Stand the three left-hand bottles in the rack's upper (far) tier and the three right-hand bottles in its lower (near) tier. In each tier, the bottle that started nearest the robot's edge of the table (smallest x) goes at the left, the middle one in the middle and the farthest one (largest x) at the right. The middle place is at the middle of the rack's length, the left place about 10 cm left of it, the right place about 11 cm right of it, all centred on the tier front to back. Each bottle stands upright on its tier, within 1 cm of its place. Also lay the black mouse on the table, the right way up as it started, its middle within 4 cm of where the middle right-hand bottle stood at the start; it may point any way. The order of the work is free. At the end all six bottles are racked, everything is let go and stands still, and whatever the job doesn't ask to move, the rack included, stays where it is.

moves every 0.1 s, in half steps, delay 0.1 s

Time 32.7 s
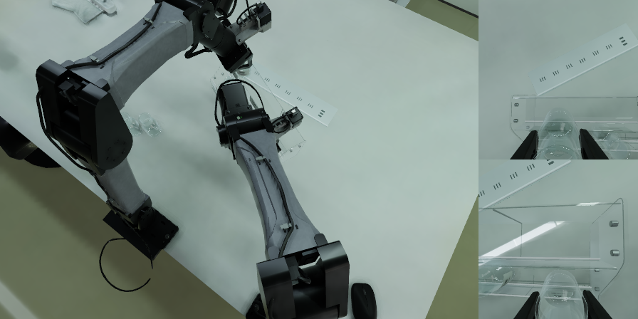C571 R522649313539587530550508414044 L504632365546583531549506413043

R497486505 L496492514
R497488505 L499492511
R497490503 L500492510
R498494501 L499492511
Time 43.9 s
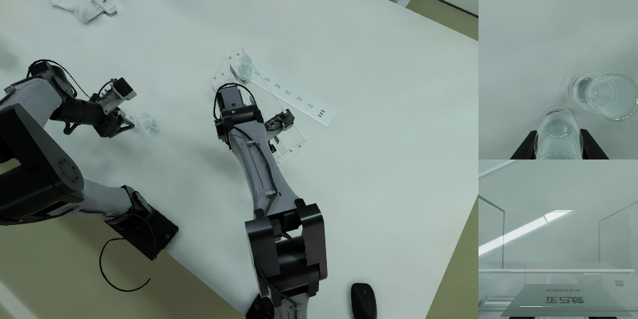C571 R521662316541589522550498414060 L420658334536588531566499424043

R496456508511500504500 L535342492495500497490
R497430505518500506500 L576358495497500493490
R498404504523500507500 L607370502498496491490
R500392497523498507500 L638410509504496492490
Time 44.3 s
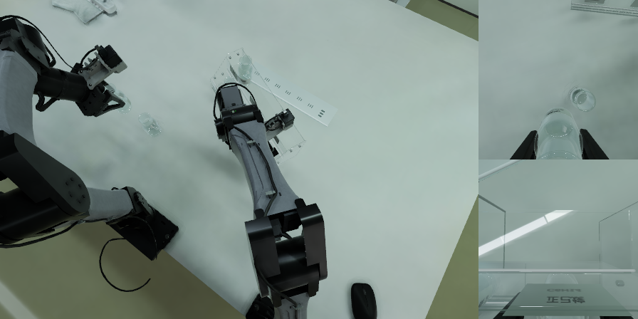C571 R521660316540589523550499414071 L426634337536587534562505422043

R502394490521496506500 L650438523509492492490
R516412466509488505500 L658466530509490492490
R529428443497478503500 L655482539512488493490
R552442412493468501500 L659486554515486490490
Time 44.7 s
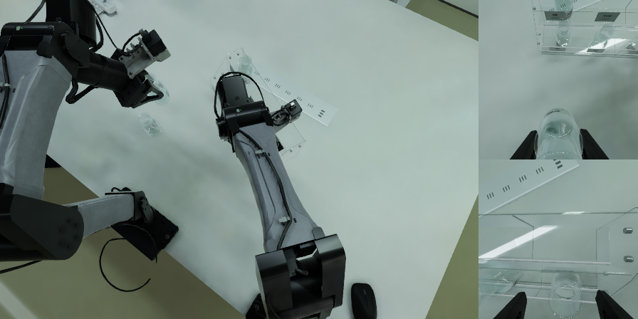C571 R523646315537587532553508416071 L459624336545584531553503415043

R566444398492458499500 L663478569520484489490
R577458379490452498511 L670476574521486488490
R578466380492446496511 L675480574520486486490
R576484377489444493507 L670472574522488485490
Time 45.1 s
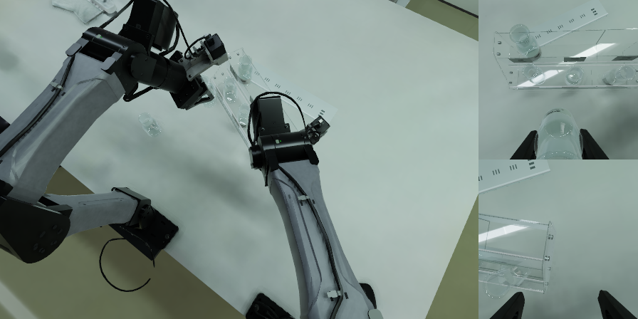C571 R536641297534590528565500424078 L485626337549582529548502413043

R573496380488442492500 L665462570525488483490
R571508384490440490500 L635470569522488485490
R571516384490438488500 L611486565517488492490
R571522384492436486500 L571500563512488496490
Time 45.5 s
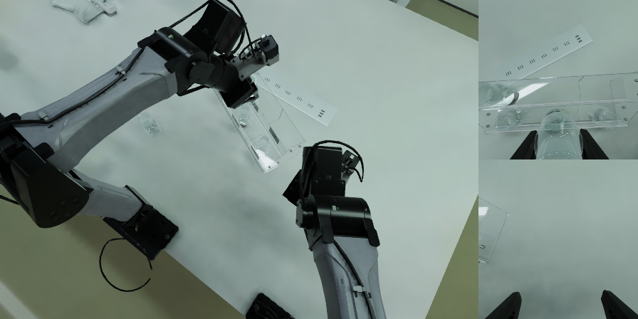C571 R553643271530592525581489443082 L511628339553580528545502411043

R572522388490434485500 L546506560509488498490
R571522394493430482500 L519504552509488498490
R571524397494428479500 L506500546508490501490
R572524398494426477500 L505490545512490498490
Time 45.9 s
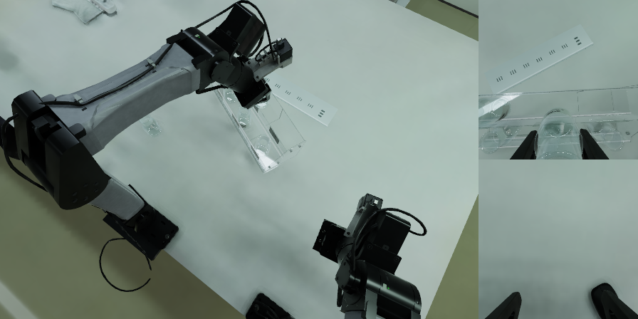C571 R566646251531592523589481459082 L515632340551582526545500411043

R574522404496426473500 L507488543512490498490
R572528414497430477500 L508488542512490498490
R568536422496434480500 L507488543512490498490
R551534446499444486500 L507488543512490498490
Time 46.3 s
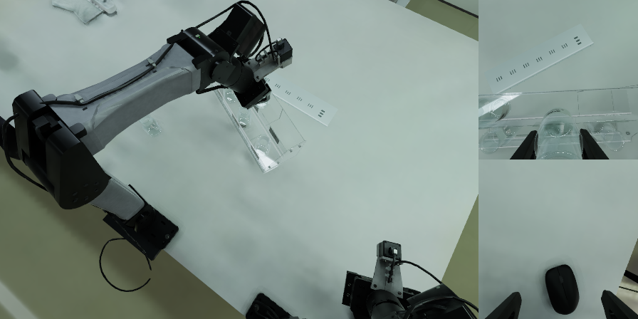C571 R580652229532592522594473478082 L515632340551582525545500411043

R538530464502452490500 L507488543512490498490
R519524492505464496500 L506488539512492498490
R509518505507474499500 L504486530510494497490
R504504517509482498500 L502488519507496497490
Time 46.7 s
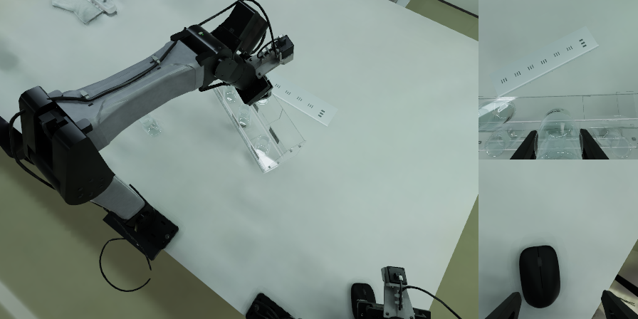C571 R585658219526594523597475493082 L515632344550582529547502412043

R505496519510488497500 L503492510
R505490519511492494500 L503496503
R507488518511494494500
R507488518511496494500
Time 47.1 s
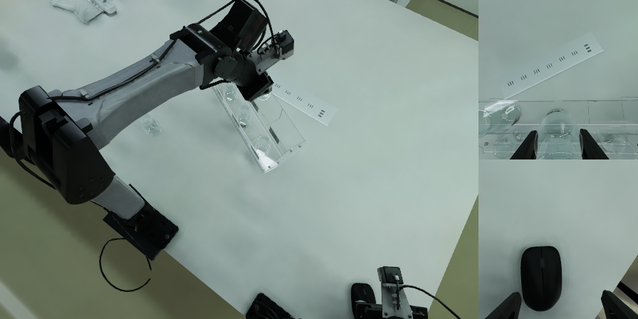C571 R585659219523594524597476498082 L516631346550581532549504413043

R507488518511496494500
R507488518511496494500
R507490515509496495500
R509490511506498495500
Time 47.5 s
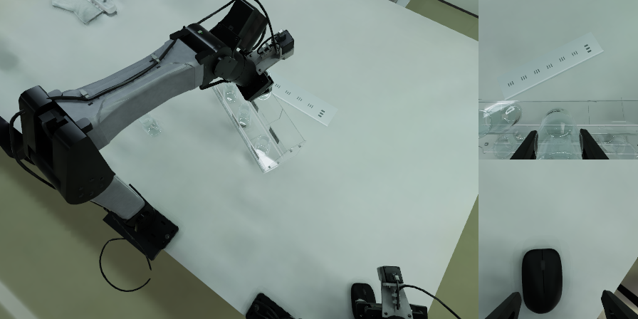C571 R585659221523594527597477499082 L516631346550580532549504413043

R508492507503500495500
R507492502
R506494501
R503496500
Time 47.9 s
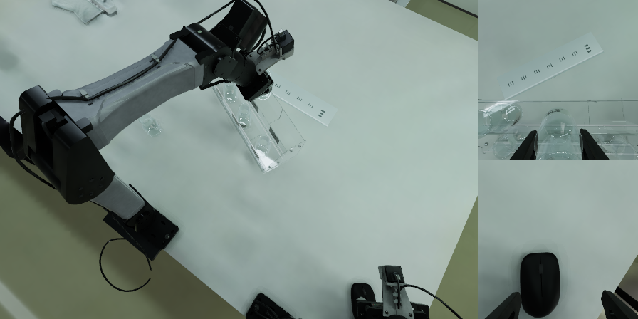C571 R585658221524593528597475499082 L516631346550580532549504413043

hold
hold
hold
hold
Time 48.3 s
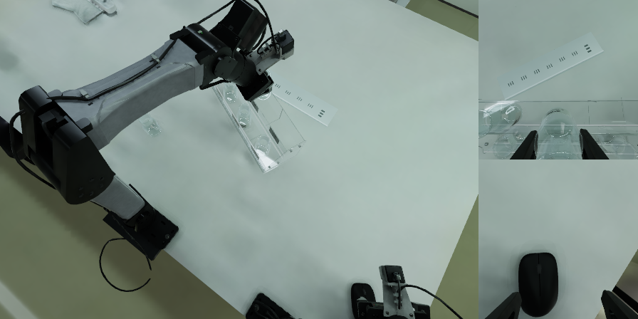C571 R586658221525593528597474499082 L516631346550580532549504413043

hold
R506502498500502503500
R511506494499502506500
R504534492498504522500 L500506500
R494564489495506538500 L500512500497500503490
R481576489495504545500 L501524502495500504490
R471574490495504542500 L503536503492500506490
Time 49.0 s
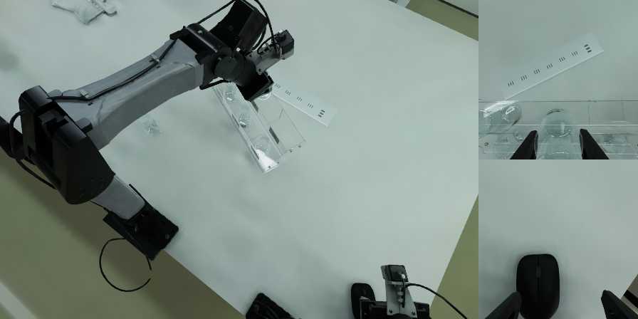C571 R586665221511596526599489498082 L516631346550581531549504413043

R478546492497504528500 L504550505490500510490
R484530493498502520500 L505556506490500510490
R488518494497502513462 L505560506489500512490
R488514494498502510462 L507560505488500510490
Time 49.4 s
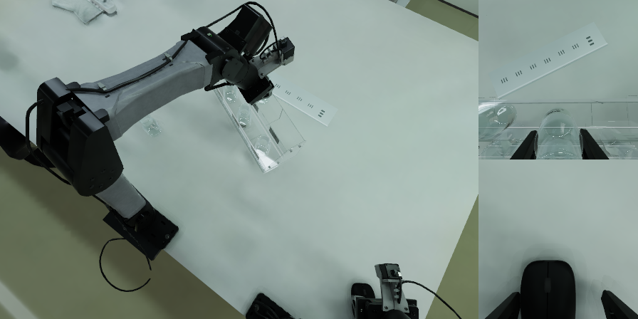C571 R584670220503597526600498497074 L516638346547584528549502413043

R491510495499502508478 L505556503489500509490
R488510494499502508490 L503552503489500509490
R493506495498502507490 L501534502492500506490
R499502496499502506490 L501524502
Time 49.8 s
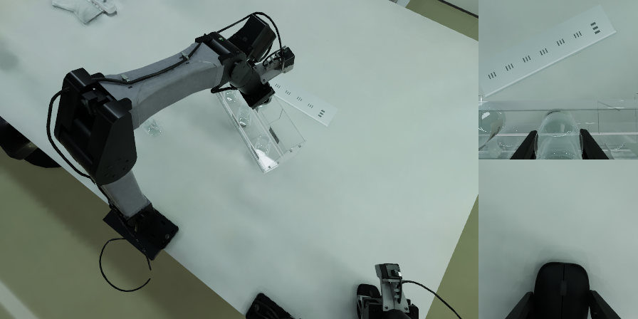C571 R585670220503597526600498497055 L517646347542588523549499413043

R487492500499500508490 L500512500497500503529
R474484506499500511490 L499508498498500501529
R438480522497502515490 L499482498503500497520
R405478538495506522490 L495460497508500494500
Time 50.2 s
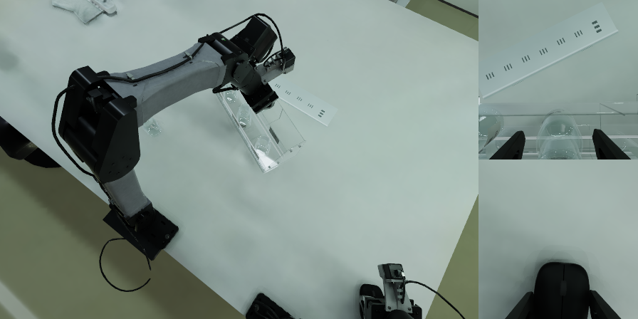C571 R585668221503597526600497497055 L517647347542588523549499413071

R374470570491504518490 L490434490512500490500
R350474585487506516490 L486408486517500486500
R339468599490506513490 L470410491519494485500
R350460600492512509490 L455436498514490489500
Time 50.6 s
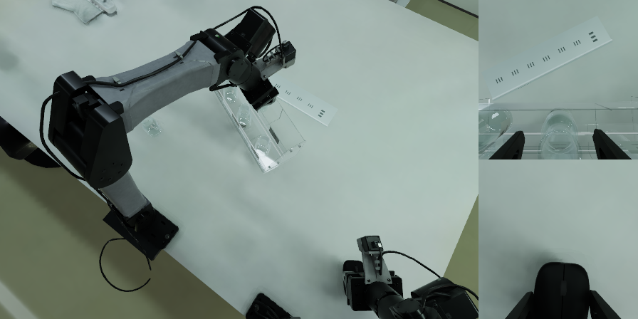C571 R571660238503596528600495507055 L517639347547584528549502413071

R354476597492516506490 L417480495511478494500
R363484598494516502490 L386516489506468498500
R362494590497518500490 L345532473507458499500
R363500585499518498490 L322524471512450496500
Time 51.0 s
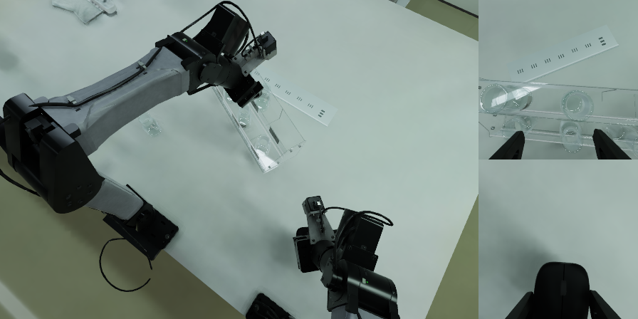C571 R542656257495596527598500518055 L504635347546580537558504419071

R364506574503516497490 L308520469515446496491
R365508565507514497490 L308522469516446497491
R394528534505512493490 L317528468516452497495
R419546511502510493490 L325536464514456499500
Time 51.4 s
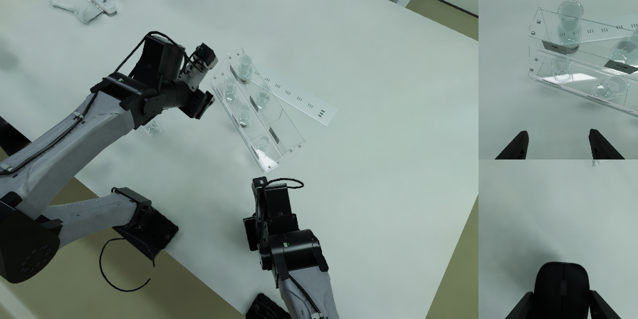C571 R512659266491597523597503525055 L469638341532575557582508443063

R461546503502512493490 L334536467513460500500
R487544500501512492490 L344534469513464503500
R510536497499510493490 L382542474504476502500
R516530495498508491490 L413554478496484501500
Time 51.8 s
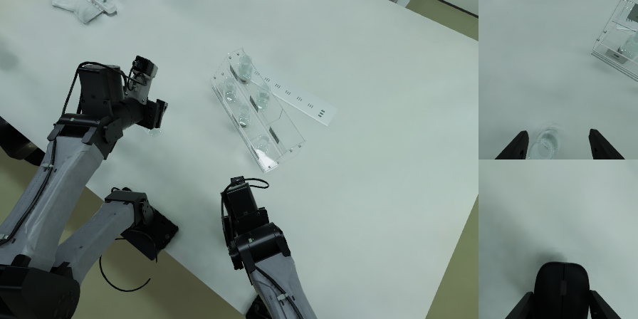C571 R505663266491597523597504522055 L438642337511571569596512473063

R518524493498506491490 L460550486492498499500
R517522492498504491490 L487544490490504498500
R517524492498504491490 L506528495494510499500
R518524491498504491490 L513518497497510500500
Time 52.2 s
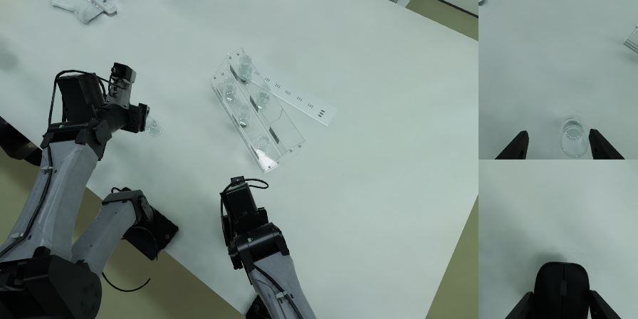C571 R505663266491597524598504522055 L431646337506573568597512479063

R518522491497504490490 L515514496499510498500
R515518493498502491490 L515514496499510498500
R512510498499502493490 L515514493496508498500
R507504499 L515516493496510498500
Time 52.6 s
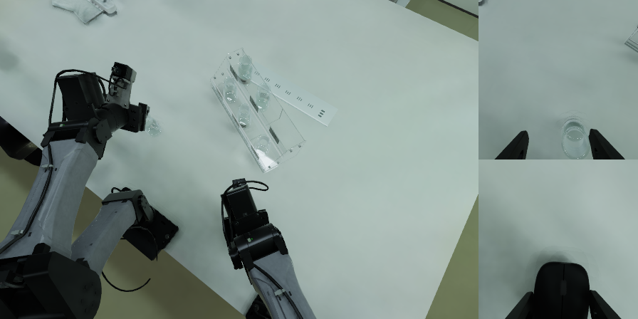C571 R506665265493597523598502521055 L431646337506573568597512478063

L515516493496508498500
L512514493497508497500
L512512493499508498500
L509512492499506498500
